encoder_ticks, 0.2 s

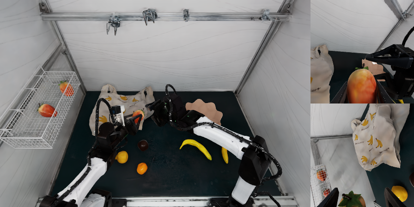R joints 44 102 88 -16 -6 87, 371 88 257, 55 67 -50, -32 -38 -87, 70. L joints -15 60 30 27 22 -27, 333 151 270, 81 -59 -4, -50 -72 48, 41. Camera -128 74 902, 65 -1 -76, -1 -100 1
2551,3210,3045,1868,1985,3035,70,1882,2734,2391,2356,2294,1742,41

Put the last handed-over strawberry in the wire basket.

2483,3187,3081,1803,1931,3003,70,1878,2531,2451,1968,2071,1761,34
